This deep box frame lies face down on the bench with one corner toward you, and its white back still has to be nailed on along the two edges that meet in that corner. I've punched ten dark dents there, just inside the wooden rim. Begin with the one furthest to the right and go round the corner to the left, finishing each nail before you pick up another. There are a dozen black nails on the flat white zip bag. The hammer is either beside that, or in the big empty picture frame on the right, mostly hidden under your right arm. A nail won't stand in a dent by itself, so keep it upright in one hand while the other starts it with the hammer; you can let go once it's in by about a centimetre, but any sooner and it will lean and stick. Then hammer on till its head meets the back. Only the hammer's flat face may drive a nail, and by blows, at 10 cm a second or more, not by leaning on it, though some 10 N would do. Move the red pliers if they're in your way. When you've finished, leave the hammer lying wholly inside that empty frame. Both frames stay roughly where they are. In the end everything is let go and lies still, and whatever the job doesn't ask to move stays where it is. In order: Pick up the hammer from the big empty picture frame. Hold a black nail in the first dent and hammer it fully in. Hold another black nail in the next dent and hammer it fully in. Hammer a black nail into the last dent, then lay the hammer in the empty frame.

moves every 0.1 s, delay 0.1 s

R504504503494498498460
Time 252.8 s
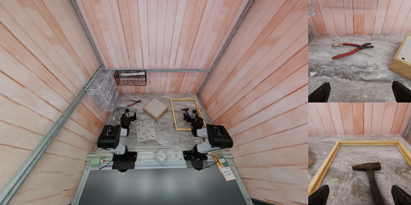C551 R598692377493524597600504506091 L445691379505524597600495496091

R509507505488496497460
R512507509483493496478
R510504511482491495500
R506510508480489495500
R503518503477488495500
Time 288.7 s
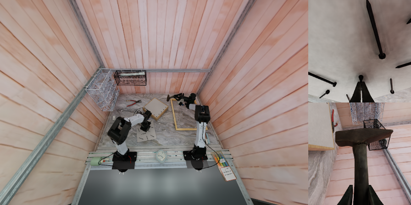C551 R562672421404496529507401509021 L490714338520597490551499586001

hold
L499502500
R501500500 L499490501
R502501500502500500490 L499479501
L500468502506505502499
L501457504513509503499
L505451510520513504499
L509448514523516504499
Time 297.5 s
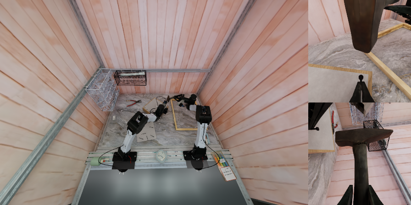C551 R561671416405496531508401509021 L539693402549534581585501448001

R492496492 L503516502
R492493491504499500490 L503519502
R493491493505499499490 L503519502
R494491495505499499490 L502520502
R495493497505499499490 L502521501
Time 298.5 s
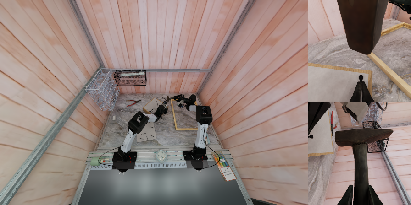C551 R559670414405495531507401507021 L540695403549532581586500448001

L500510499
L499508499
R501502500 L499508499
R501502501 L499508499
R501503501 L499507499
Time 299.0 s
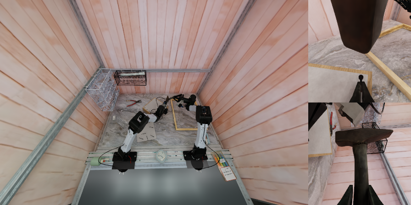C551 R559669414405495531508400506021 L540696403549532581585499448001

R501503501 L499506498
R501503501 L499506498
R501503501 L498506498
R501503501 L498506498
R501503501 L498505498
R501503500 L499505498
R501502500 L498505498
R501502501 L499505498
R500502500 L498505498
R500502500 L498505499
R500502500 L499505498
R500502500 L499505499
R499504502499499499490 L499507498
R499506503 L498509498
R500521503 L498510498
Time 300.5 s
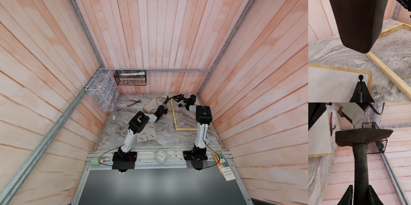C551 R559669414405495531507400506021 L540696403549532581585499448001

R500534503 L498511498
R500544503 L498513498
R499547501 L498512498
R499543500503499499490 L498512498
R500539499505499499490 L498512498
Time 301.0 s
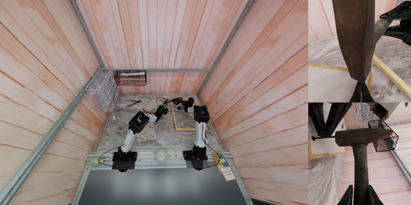C551 R559683415405496531508401511021 L540696403549533581585499448001

R500521499504499499490 L498510498
R500507498 L498510498
R499493498 L498508498
R499479497 L498507498
R499465497 L498507498
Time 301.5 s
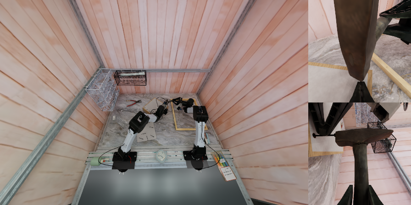C551 R559684415405494530508401507021 L540697403549533580585499448001

R500451496 L498507498
R500469497 L498508498
R500495497503500499490 L498508499
R500522498 L498507499
R500539498 L498507499
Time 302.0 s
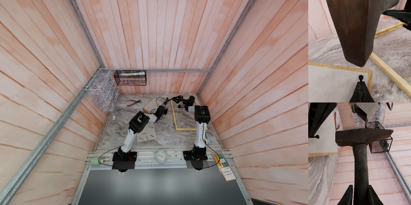C551 R559676415405495530507401507021 L540697403550533580585499448001

R500552498 L498507499
R500554498 L499507499
R500520497 L499506499
R499501497 L499502499
R499489497 L499502499
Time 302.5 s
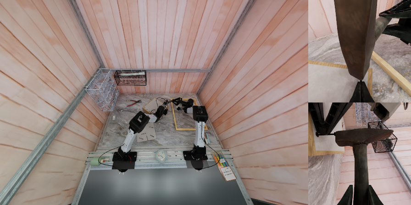C551 R559685415405494530508401506021 L540699403550533580585499448001

R499475497 L499502499
R500461497 L499502499
R500448496 L499502499
R500467496 L499502499
R500495496503500499490 L499502499
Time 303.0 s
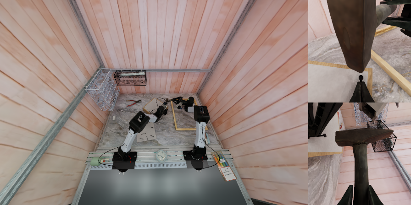C551 R559677415405495530508401509021 L540699403550533580585499448001

R500523498 L499502499
R500540498 L499502499
R499552498 L499502499
R500554498 L499502499
R500520497 L499502499
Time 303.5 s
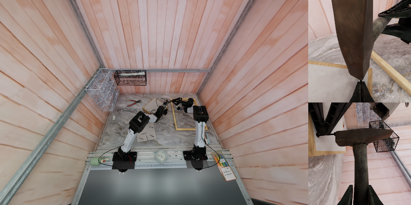C551 R559685415405495531508401508021 L540699403550533580585500447001

R499503497 L499502499
R499493497 L499502499
R499492497 L499502499
R500484496 L499502499
R500477496 L499502499
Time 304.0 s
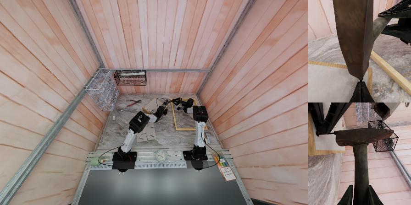C551 R559685416405495531508401509021 L540699403550533580585500447001

R500472496 L499502499
R499468496 L499502499
R499468496503499499490 L499502499
R499470496503499499490 L499502499
R500473496503499499490 L499502499
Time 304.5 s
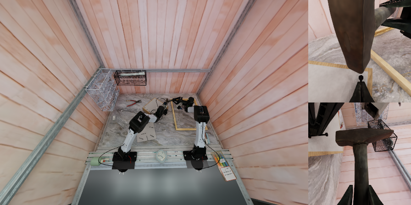C551 R559681416405496531508401511021 L540699403550533580585500447001

R500473496503499499490 L499502499
R499472496504499499490 L499502499
R499471496505499499490 L499502499
R499473496505499499490 L499502499
R499475496505499499490 L499502499
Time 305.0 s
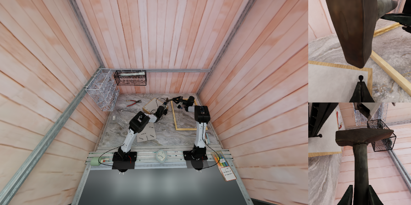C551 R559679416405497531507401512021 L540699403550533580585500448001

R499477496505499499490 L499502499
R499477496505499499490 L499502499
R499477496505499499490 L499502499
R500477496506499500490 L499502499
R499479496505499500490 L499502499
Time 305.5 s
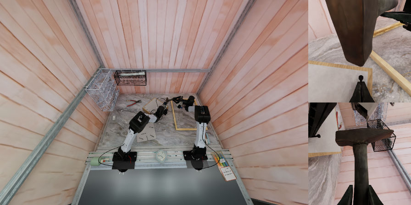C551 R559676415405497531507401511021 L540699403550533580585500448001

R500486497504499500490 L499502499
R500495498 L499502499
L499502499
R500502500 L499502499
R500502501 L499502499
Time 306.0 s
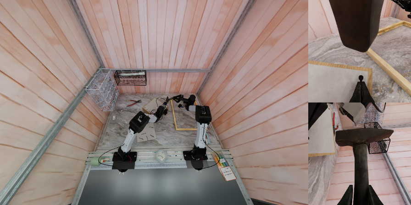C551 R559672414405496530507400507021 L540699403550533580585500448001

R500503501 L499502499
R500503501 L499502499
R500503501 L499502500
R500503501 L500502499
R500503501 L499502499
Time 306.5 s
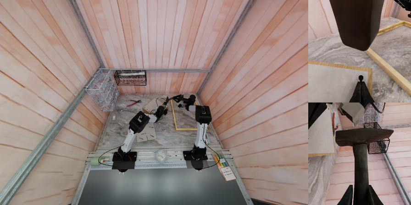C551 R559672414405495530507400507021 L540699403550533580585500448001

R500503501 L499502500
R500503501 L499502499
R499504499 L499499499499500501514
R498505498 L499496499499500501512
R497506497 L499493500499500501509
R496507495500501500490 L496490502
R496522496 L492486495500499500500
R496535497 L488480489501499499500
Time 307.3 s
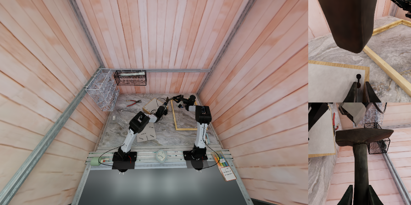C551 R559673413405496530507400507021 L541699401550535579585500447012

R497545500 L485475484502500497500
R497558501 L487468484503500496500
R497564501497501500490 L490462486504500494500
R497561500 L492456487505500493500
R497526499 L490455488503502496500
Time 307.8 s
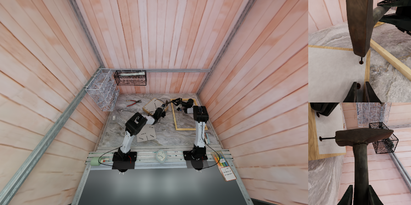C551 R558685414405494530508400505021 L533699392549541577585500447012

R498509498 L488454489500504500500
R498498498496501498490 L488453491499505502500
R498484498496501498490 L486455493499506503505
R498470498496501498490 L485456495500507504505
R498459499 L486457496501508504500
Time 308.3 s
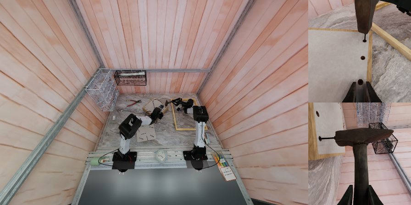C551 R558683413405496530507400506021 L524699385545558568583503444016

R498481499 L489458498502508503500
R498511499 L492459500503507501500
R498539500 L495460502504507500500
R498555501497501500490 L495460504504506500500
R498565501497500500490 L495462505504506501500
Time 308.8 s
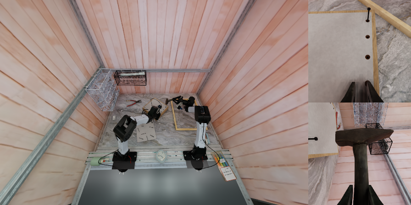C551 R558678413405495530506400504021 L517700380542569559579505439017

R498564500 L494463505504506501500
R498527499 L494464505504506502500
R499508498 L492465504503506502500
R499497498495501498490 L493466505503506502500
R499483498495501498490 L492467505503506502500
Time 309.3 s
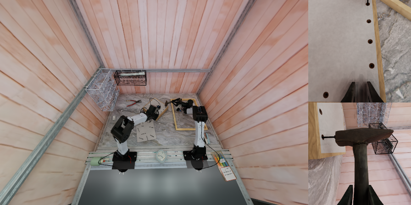C551 R558686414405494530507400504021 L511700376538578550574506433017

R499469497496501499490 L491468504502506503500
R499458498 L491469504502505503500
R499481499 L490470504502505503500
R499511499 L490471504502505503500
R499538500 L489472503502506503500
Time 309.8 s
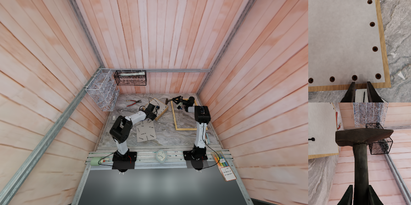C551 R558676413405495530506400504021 L505700373532586540570507429017

R499554501497500499490 L490472504503506503500
R499564501496500499490 L496465511506506501500
R499564500 L500460517508506499500
R499527499 L500459520509506498500
R499506498 L499462520509506499500
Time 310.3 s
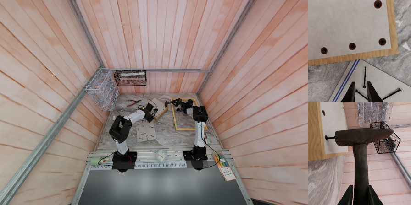C551 R558688414405495530507400504021 L496703366522594525565505425017

R499496498496501499490 L499465518508506499500
R499482498496501499490 L499466518508506499500
R499468497497501499490 L498468519507506500500
R500456498 L498470519507505500500
R499478499 L497472519507505501500
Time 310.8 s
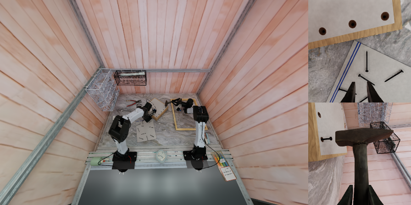C551 R558682413405496530506400507021 L490702362515597516561504420017

R499509500 L496476518507505501500
R500539501 L495478518506505502500
R500555501497501499490 L494479519506505502500
R499564501497500499490 L495479520506505502500
R499561500 L494480519506505502500
